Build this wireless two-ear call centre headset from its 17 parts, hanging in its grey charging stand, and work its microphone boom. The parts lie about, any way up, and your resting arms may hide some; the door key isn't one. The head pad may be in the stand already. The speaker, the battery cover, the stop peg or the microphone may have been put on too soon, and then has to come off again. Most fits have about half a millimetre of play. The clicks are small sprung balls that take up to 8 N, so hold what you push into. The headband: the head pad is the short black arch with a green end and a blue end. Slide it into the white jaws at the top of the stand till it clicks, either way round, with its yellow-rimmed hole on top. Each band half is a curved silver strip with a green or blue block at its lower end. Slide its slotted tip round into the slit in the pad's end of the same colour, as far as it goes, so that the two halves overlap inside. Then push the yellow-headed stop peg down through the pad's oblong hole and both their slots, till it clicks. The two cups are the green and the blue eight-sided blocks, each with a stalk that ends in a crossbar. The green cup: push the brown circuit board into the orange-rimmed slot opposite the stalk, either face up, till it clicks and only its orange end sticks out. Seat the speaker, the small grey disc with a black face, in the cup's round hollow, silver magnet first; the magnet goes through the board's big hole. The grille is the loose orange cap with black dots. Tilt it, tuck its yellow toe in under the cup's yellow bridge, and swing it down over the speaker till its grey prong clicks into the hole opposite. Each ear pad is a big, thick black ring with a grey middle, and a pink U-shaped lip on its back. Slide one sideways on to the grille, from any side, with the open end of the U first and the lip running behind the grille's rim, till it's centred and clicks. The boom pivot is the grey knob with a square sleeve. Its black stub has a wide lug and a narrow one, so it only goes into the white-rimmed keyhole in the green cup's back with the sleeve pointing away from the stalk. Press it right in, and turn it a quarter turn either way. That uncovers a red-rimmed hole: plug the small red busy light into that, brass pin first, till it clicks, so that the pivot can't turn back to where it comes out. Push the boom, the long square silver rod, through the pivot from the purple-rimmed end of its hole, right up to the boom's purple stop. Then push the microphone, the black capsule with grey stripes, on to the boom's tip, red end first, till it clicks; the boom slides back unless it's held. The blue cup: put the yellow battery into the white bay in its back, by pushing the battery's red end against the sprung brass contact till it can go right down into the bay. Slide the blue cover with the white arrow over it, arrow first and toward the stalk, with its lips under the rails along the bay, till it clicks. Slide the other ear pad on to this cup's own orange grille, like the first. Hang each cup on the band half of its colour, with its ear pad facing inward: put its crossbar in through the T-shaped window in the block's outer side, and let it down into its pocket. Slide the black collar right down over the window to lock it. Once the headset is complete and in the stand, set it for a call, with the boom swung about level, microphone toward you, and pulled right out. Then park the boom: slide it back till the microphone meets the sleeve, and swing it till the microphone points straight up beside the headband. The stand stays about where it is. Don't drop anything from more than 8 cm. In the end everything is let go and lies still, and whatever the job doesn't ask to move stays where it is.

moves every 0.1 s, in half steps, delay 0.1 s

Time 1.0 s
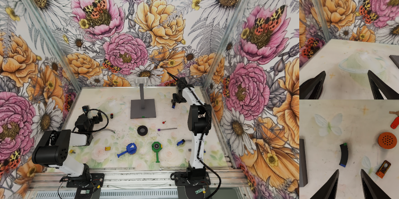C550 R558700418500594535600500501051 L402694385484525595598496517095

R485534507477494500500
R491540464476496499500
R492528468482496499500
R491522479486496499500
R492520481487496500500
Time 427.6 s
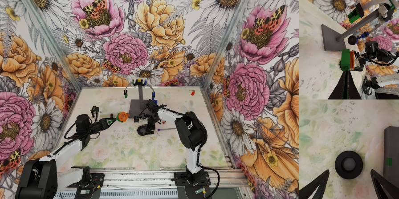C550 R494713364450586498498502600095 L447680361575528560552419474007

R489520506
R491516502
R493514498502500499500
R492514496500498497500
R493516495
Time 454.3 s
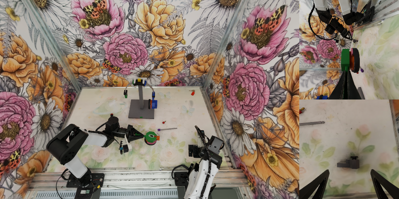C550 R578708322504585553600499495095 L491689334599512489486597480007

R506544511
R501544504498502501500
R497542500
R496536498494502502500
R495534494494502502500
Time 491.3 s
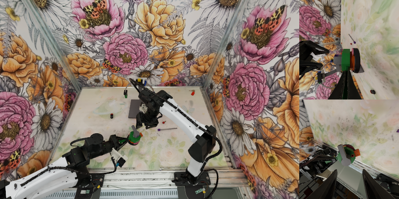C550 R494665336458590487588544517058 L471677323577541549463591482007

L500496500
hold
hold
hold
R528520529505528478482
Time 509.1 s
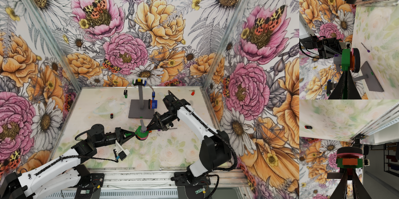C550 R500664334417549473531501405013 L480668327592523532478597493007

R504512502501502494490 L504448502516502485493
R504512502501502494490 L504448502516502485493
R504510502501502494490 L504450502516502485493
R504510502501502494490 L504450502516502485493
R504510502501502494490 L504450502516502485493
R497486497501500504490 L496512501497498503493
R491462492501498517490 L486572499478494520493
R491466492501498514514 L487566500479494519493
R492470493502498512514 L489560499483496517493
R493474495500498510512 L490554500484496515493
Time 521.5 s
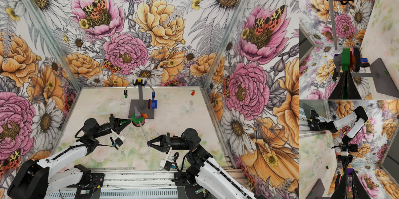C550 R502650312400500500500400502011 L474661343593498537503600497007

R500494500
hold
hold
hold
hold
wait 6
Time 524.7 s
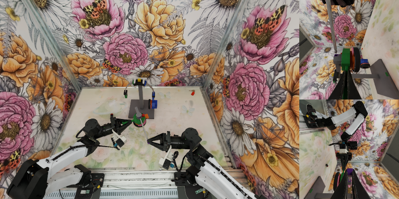C550 R502649315400500505500400504011 L476661342593498537504600497007

hold
hold
hold
R502506499
R500506500
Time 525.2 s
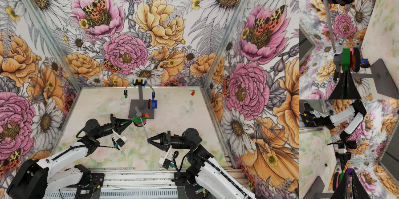C550 R503648315400499506501400504011 L476660343592498538504600497007

R499508498
R499506498
R500504500
hold
hold
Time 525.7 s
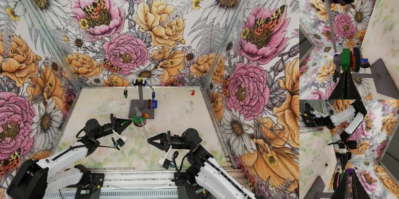C550 R503649315400499507501400504011 L476661343593498538503600497007

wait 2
L502500499
R500502500499500498490 L503500497
L503500495
R500502500496500498490 L505500496
L503500495500502500493
L503502497
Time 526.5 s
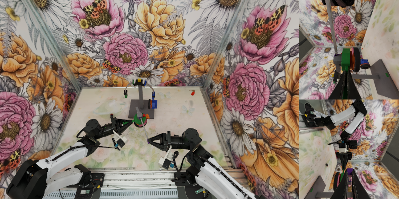C550 R503649315400500507500400505011 L477660341593498537503600497007

L502502496500504500493
R500496500 L503504495
R500494500 L504504492500506500493
R500494500 L504504492500506500493
R500494500 L505504491500508500493
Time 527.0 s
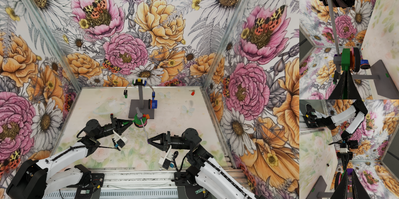C550 R503650315400500507500400506011 L477660341593498536503600497007

R500494500 L506504488500508500493
R500494500 L506504488500508500493
R500494500 L507504487500510500493
R500494500 L506504488500510500493
R500494500 L506504488500510500493
R500496500 L506504488500510500493
L506504488500510500493
L506504488500508500493
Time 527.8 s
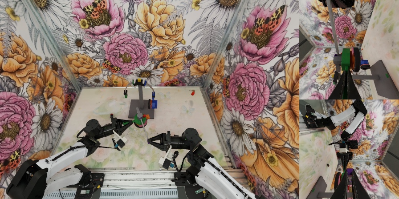C550 R503649315400500506500400507011 L477660341593498536503600497007

L506502488500508500493
L504502489500508500493
L504502489500506500493
L504502489500506500493
L504502489
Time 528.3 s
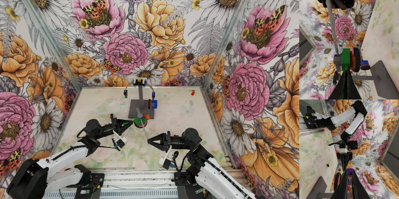C550 R503649314400500506500400507011 L477660341594498535504600497007

L504502489
L502502490
L502502490
R501496504 L501502494500502500493
R501494504504502502490 L499504498498500501493
R502490506505504503490 L497506503
R502490506505504503490 L495508507497496503493
R502486506507504505490 L495510507
R502484506508504504490 L495512507494496502493
R502480506509504505490 L495514507494496502493
R502478506511504507490 L495518507493496503493
R504474505513504507490 L495520507493494503493
R504472505513504507490 L495522507491494505493
R504478505511504507490 L493522511491492505493
R503480500509502505490 L491524518491488505493
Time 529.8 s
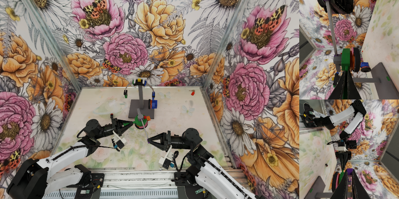C550 R503648315400499507501400505011 L478660338596497529504600497007

R503480500509502505490 L486524527491482505493
R503480500511502504490 L486524527491482505493
R503480500511502504490 L486524527491482505493
R503480500509502505490 L486524527491482505493
R503480500509502505490 L487524526491484505493
R503482500509500505490 L490522523491486505493
R503484500509500505490 L491522520491486505493
R501484502509500505490 L491522520491486505493
R502482499509500505490 L491520520491488505493
R502482499509500505490 L492516519493490503493
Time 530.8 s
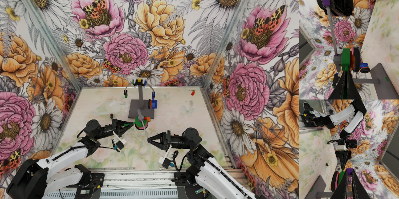C550 R503649316400500507501400506011 L478661339595498531503600496007

R502482496509500505490 L493514516495490504493
R502482496509500505490 L494514515495492504493
R502482496509500505490 L494514512495494504493
R502482496509500505490 L496514511494496502493
R502482496509500505490 L496514508494496502493
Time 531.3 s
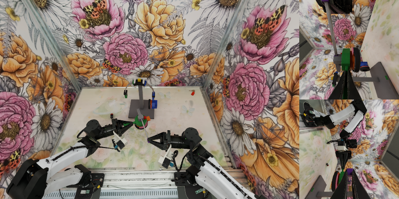C550 R503648316400500508501400506011 L478661340594498533503600497007

R502484496508500504490 L496512508494496502493
R502484496508500504490 L496514508493496503493
R500486497508500504490 L496514508493496503493
R502486499508500504490 L496514508494496502493
R502488499507500502490 L498514510493496503493
R502488499507500502490 L498514510493496503493
R502488499507500502490 L498516510493496503493
R502488499507500502490 L498516510493496503493
R496544495477496488490 L506474488509508495493
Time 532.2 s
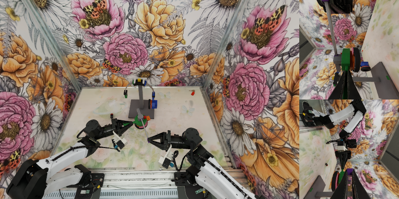C550 R503648315400499508502400505011 L478660339594497533504600498007

R494602492448494470490 L515432465527522489493
R492596493450494471490 L515440467522520490493
R492592493455496472490 L514448473521518491493
R491584495460496476490 L512456477517516492493
R492574496465498479490 L511464478513514494493
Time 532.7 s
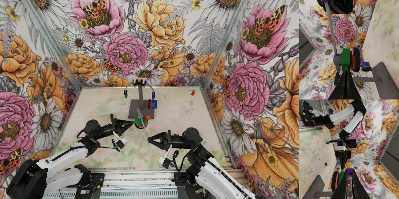C550 R503647315400499508501400504011 L478660339594496533504600499007

R492568499466498481490 L511470481512514496493
R491562502471496483490 L511476481509512495493
R493556503473496483490 L510480484507512497493
R491552505476498486490 L509484485506510498493
R491544502480496488490 L509486485504510499493
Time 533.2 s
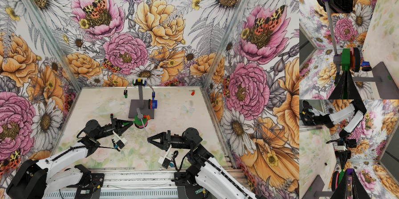C550 R502647316400499508501400503011 L478659340594496534505600499007

R491542502481496489490 L509490485504510499493
R492540506481496489490 L509492485503510500493
R491538508481496489490 L509496485503510500493
R490536510482496491490 L509498485501512502493
R490534510485496491490 L510500484500512500493
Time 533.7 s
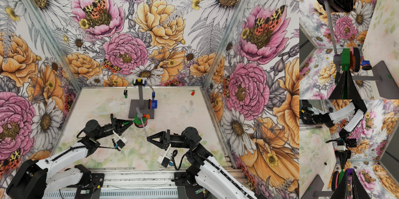C550 R502647317400499509501400503011 L477659341593496536505600499007

R490532510485496491490 L511500481500514500493
R490530510485496491490 L512502480498514501493
R492526512487496493490 L512506480498514501493
R493524513489498493490 L512510480497516503493
R495524509489498493490 L512510477497516503493
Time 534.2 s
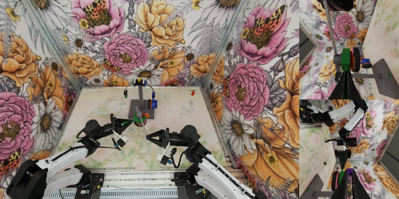C550 R501647319400499508501400502011 L477659342592496539505600499007

R495524507488498494490 L514510476497518503493
R495524504488498494490 L515510475497518503493
R495524504488498494490 L515510475497518503493
R495526507488498494490 L515510475495518504493
R494526505488498494490 L515510475495518504493
R495524504488498494490 L515510475497518503493
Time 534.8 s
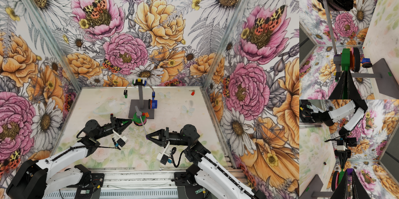C550 R501647319400499508501400502011 L476659343592496539505600499007

R497524500488498494490 L514506473498518501493
R499520498491498495490 L511504476498516501493
R499518498491498495490 L511502476498516501493
R499518498492498496490 L511502476501516502493
R499518498492498496490 L511500476501516502493
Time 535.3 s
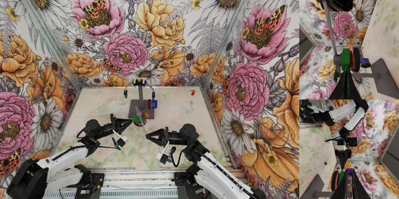C550 R501648320400500508500400504011 L476661343592498539504600497007

R499516498495500497490 L511498476503516500493
R499514498495500497490 L511498476503516500493
R499514498 L512496477503514500493
R500512500 L511494476503514500493
R500512500 L511492476504514499493
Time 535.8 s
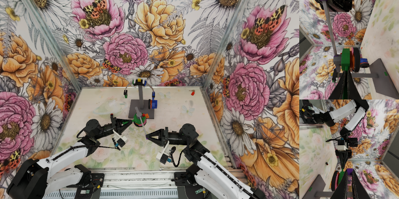C550 R501649320400501508499400506011 L476662343592499539503600496007

R500510500 L512490477504514499493
R500506500 L511488478506514498493
R500506500 L511488478506514498493
R500506500 L511486478506514498493
R500504500 L511486478507514497493
R500504500 L511486478507514497493
L511484478507514497493
L510484477507512497493
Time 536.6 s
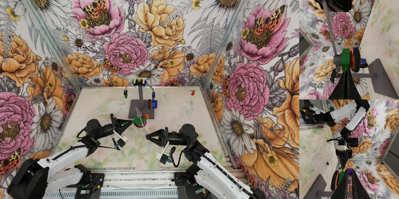C550 R501650320400502508499400506011 L477663343592500538502600494007

L510482477507512497493
L510482477507512497493
R501506502497500500490 L510480477509512495493
R503508503496498498490 L508476478512512496493
R504512505493498498490 L508474478512512496493
R503514503492496496490 L508470478513512494493
R503516503491496495490 L508468481515510493493
R503518503489498496490 L508464481515510493493
R503516503489498496490 L508464481515510493493
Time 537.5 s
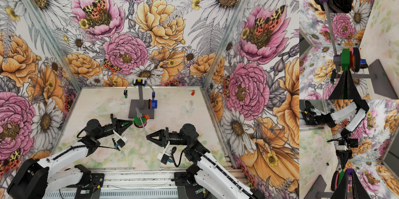C550 R501650320400502506499400506011 L477663342593500537502600494007

R501516504489498496490 L506466482515510493493
R501516504489500496490 L506466482515508493493
R499516506489500496490 L506466482515508493493
R499516506491500495490 L504466489515504493493
R498516501491500495490 L497466500515498493493
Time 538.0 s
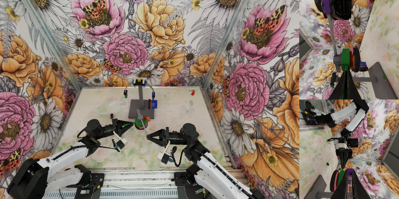C550 R502650320400502506499400507011 L478662340595500532502600494007

R498516501491500495490 L497468500515498493493
R498516501491500495490 L497468500515498493493
R498516501491500495490 L498468501512498493493
R498516501489500496490 L498472501512498493493
R500516503489500496490 L498472501511498494493
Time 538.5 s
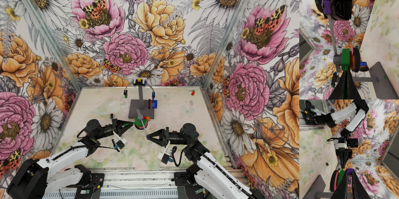C550 R502649320400501506499400505011 L478662340595499532502600496007

R500516503489500496490 L498474501511498494493
R500518503488500494490 L498478501509498495493
R501518502488500494490 L498480501507498497493
R501520502488500494490 L498482501507498497493
R501520502488500494490 L498482501506498495493
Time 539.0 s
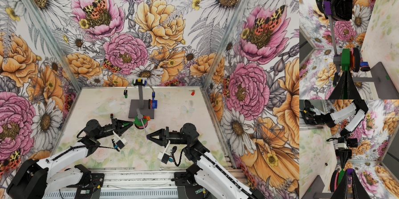C550 R501649320400500505500400504011 L478661339595498532503600498007

R500520503488502494490 L500484503505498496493
R498520501489502496490 L500484503505498496493
R498518501489502496490 L500486503
R500518503489502496490 L500486503
R500518503489502496490 L500486503
R498518501489502496490 L498486501
R498518501491502495490 L498486501
R500512503495502497490 L501492502502500499493
R502506506499504498490 L504498502499498498493
R502506509497506500490 L507498499
R500506510496506498490 L509498498
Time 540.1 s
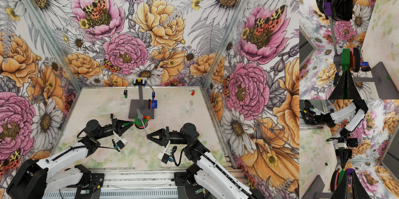C550 R502649320400501506500400504011 L479660339595497533504600498007

R500506510497506497490 L509498495500500500493
R500508510497506497490 L511500494500502500493
R500506510499508498490 L512500490500504500493
R502508512499508498490 L514500489
R502508512499508498490 L514500489498504501493
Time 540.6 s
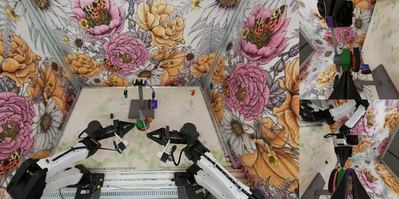C550 R502649322401501510500400505011 L481660336595497530504600498007

R503508513499508498490 L513500487498504501493
R502508512499508498490 L511502488498504501493
R502508512499508498490 L511500488498506501493
R502508512499508498490 L511500488
R502508512502508499490 L511500488500506500493
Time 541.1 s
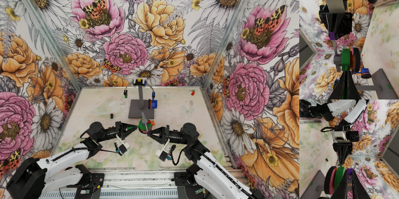C550 R502649324401501515500400506011 L484660333597497525503600498007

R502508509502506499490 L508500491
R501508507 L507500492500504500493
R502508509502506499490 L508500491500504500493
R501508507 L507500492
R501508507 L507500492500504500493
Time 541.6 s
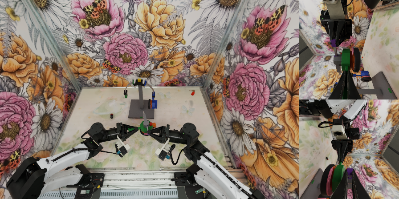C550 R503649326402501519500400506011 L486660330598497522503600497007

R502510506503504497490 L507502492501504502493
R502510506 L507502492
R501510504 L507502492501504502493
R500510503 L505502496
R500510500
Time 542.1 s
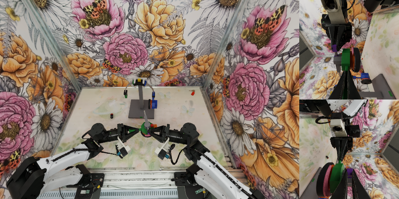C550 R503649327402501521500400507011 L487660329598497520503600497007

R500508500
R500508500
R500508500
R500508500
R500508500
R500508500
R500508503504502499490 L503502497500502503493
R501506504504504499490 L503504495500504503493
R502504506504504499490 L505506493
R502504506506504501490 L504506492497506503493
R502502509506506501490 L505508491497506503493
R502502509506506501490 L507510489497506503493
R502502506506506501490 L505508491497506503493
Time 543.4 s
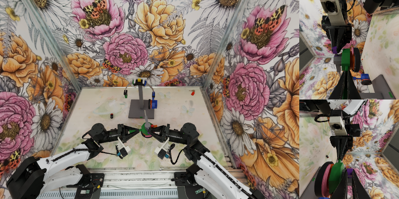C550 R503649327403501523500400507011 L487660328598497518503600497007

R501502504507504499490 L503508495497504503493
R501502504507502499490 L503508495
R501502504507504499490 L503508495
R501502504507502499490 L503508495
R503502503507502499490 L503508495
R503500503507502499490 L503506495
R501500502507502499490 L502506493
R501500502507502499490 L502506493
R501500502506502501490 L502506496
R501498504508504501490 L502508493497506503493
R502498506508504501490 L501508492497508503493
R502496506508504501490 L501506492497506503493
R501492504510504502490 L499506493500506503493
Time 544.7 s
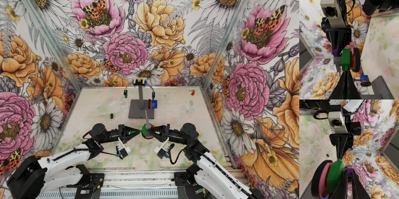C550 R503650328403502524500400508011 L488661327598498517502600496007

R501492504510504502490 L498504494500506503493
R501492504510504502490 L499504493500506503493
R502492506510504502490 L499504493
R502490506510504502490 L499504493
R502490506510504502490 L499504493
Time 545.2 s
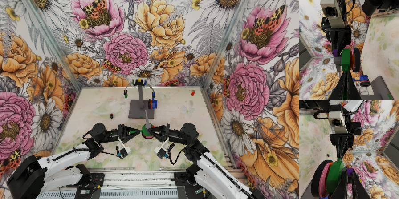C550 R503650328403502525500400508011 L488661327599499517502600496007

R501490504510504502490 L499504493
R501490504510504502490 L499504493
R501490504510504502490 L499504493
R504456492524498511490 L488544517482490512493
R505420478541494519490 L478584543466476522493
R504428479537494517490 L479578540468478521533
R502436480533494515490 L482570535472480520533
R502442483530494515490 L485564530475484517524
R501436486531494513490 L487566526475484517500
R501436486531494513490 L466574502470496520500
R500442487528494513490 L444578481465506521500
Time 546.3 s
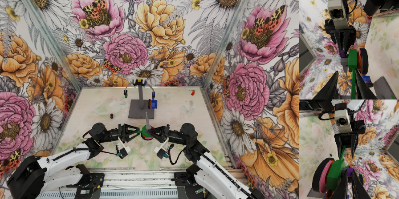C550 R503653328403505525498401513011 L488659327599497515503600498039

R498446488527494511490 L406578491453494518500
R498450488526494510490 L378580511442478514500
R498452491526494510490 L393598543415460515500
R500454490525496508490 L416614565390450514500
R498448488527494511490 L439636578369446516500
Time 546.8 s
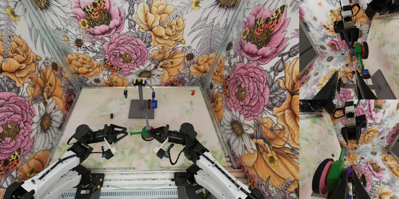C550 R503659330404513526493403522011 L470655327598496522508599486040

R499428486535494515490 L443654585356442516500
R497416487541492519490 L437650587358436515505
R497412487542492520490 L431652587358430512505
R497408487543490522490 L427658585358424512500
R497408487543490522490 L423660580360422511500
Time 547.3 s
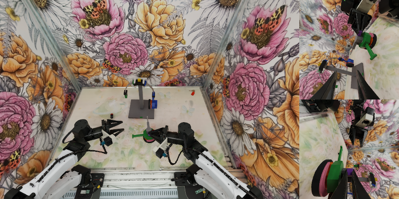C550 R504662330405516527491404526011 L465660338591511540515581443044

R496408485543490522490 L418662577362418511500
R495408484543488522490 L413662570364414510500
R495408484543490522490 L408664561368410509500
R494406487543490522490 L403666555369408510500
R494406487543490522490 L398662546375404511500
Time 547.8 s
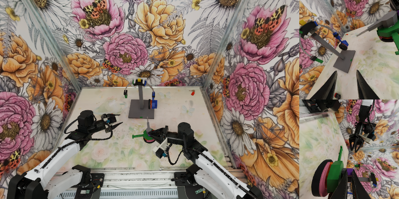C550 R504663330405518527490404527011 L459669355575536556542540418044

R494406487544490523490 L395662542376402513500
R494404487544490523490 L390664533379400513500
R494406487544490523490 L386662525382398516500
R495412491542490520490 L382660516386394518500
R495422494536492519490 L380658507388392521500
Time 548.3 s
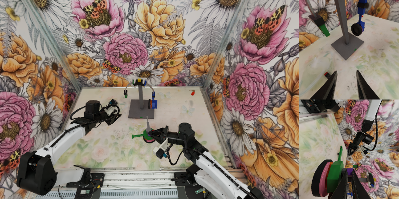C550 R504659329404513525492403522011 L451678372551562560576500435044

R496434498530496515490 L375656498392390526500
R497448500524498514490 L372652491395388529500
R500462503518500509490 L370646489401392534500
R501474504512502508490 L371640486407394537500
R500486503507502505490 L381628486419410537500
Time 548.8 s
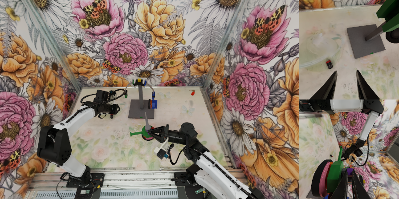C550 R503652328403504523498400510011 L443690392521585549598484487044

R500492503 L389618484429424537500
R501500504 L399614458438444535500
R501504504 L407616439444460532500
R500506503 L411606418447470530500
R498508501 L414594416450474530500
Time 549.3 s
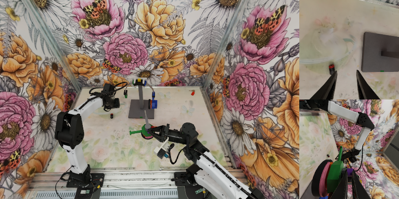C550 R503650328403503523499400507011 L441697399510590543599485507044

R500506503 L414584416453476531500
R500508503 L416582416453478531500
R501506504 L416582416453480528500
R501506502 L418582415453480528500
R501506502 L425576417455482527500
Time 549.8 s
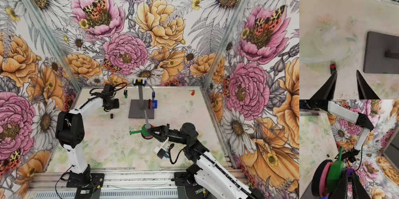C550 R503650328403503524499400508011 L437700399507591540599488512044

R500506500 L443562423460488524500
R500506500 L463540435468494518500
R500506500 L476522448477496513500
R500506500 L486512460482498509500
R500506500 L490508469487500506500
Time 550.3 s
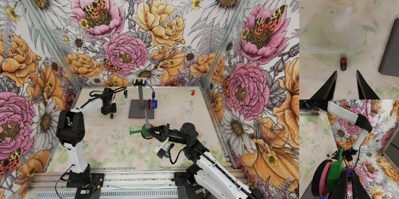C550 R503650328403503524499400508011 L431707392496596528598499518044

R500506500 L495502478491500502500
R500506500 L500500487494502499500
R500506500 L502498493
R500506500 L503496497
R500506500 L504496502
